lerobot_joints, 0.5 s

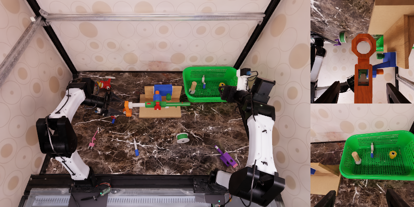R joints -13 74 74 -36 -26 -5, 382 -359 291, 82 18 -54, 8 -98 -20, 69. L joints 1 105 85 -71 61 -88, 342 167 190, 3 -87 -48, 100 2 2, 64. Camera -89 -15 912, 53 0 -85, 0 -100 0
{"right_j1.pos": -13.2, "right_j2.pos": 74.4, "right_j3.pos": 73.6, "right_j4.pos": -35.6, "right_j5.pos": -25.7, "right_j6.pos": -4.7, "right_grip.pos": 76, "left_j1.pos": 1.0, "left_j2.pos": 104.6, "left_j3.pos": 84.6, "left_j4.pos": -70.7, "left_j5.pos": 61.0, "left_j6.pos": -88.2, "left_grip.pos": 71}

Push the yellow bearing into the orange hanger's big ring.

{"right_j1.pos": -5.9, "right_j2.pos": 85.4, "right_j3.pos": 88.9, "right_j4.pos": -36.0, "right_j5.pos": -6.3, "right_j6.pos": 14.7, "right_grip.pos": 77, "left_j1.pos": 1.0, "left_j2.pos": 104.6, "left_j3.pos": 84.6, "left_j4.pos": -70.7, "left_j5.pos": 61.0, "left_j6.pos": -88.2, "left_grip.pos": 71}
